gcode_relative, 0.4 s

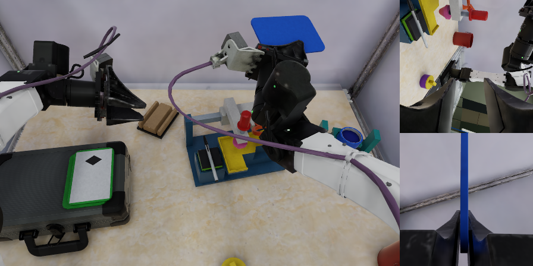R 498 -204 374, 96 -24 16, -21 -21 95, 4. L 423 126 262, 18 -94 -28, 4 -28 96, 35. Camera 8 5 719, 61 -2 -79, -1 -100 2

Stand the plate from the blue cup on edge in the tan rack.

T1 G91 G1 X-37.8 Y104.2 Z-35.7 A3.3 B-0.9 C9.8 S0.0
T2 G91 G1 X0.4 Y0.1 Z-0.3 A0.0 B0.0 C0.0 S33.8
